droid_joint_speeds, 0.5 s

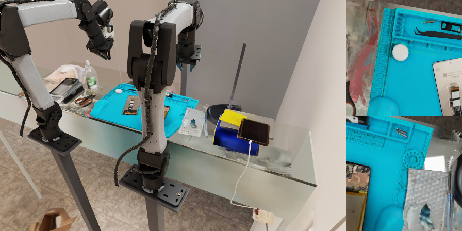R joints 9 94 97 -69 -4 -9, 369 -160 242, 39 14 -91, 33 -94 -1, 33. L joints -7 85 83 -65 -9 -20, 342 213 223, 42 11 -90, 25 -97 0, 13. Camera -332 -470 591, 71 37 -60, 47 -88 1

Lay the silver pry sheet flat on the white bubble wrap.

[-0.01, 0.00, 0.00, 0.01, -0.01, -0.01, 0.64, 0.00, 0.00, 0.00, 0.00, 0.00, 0.00, 0.85]
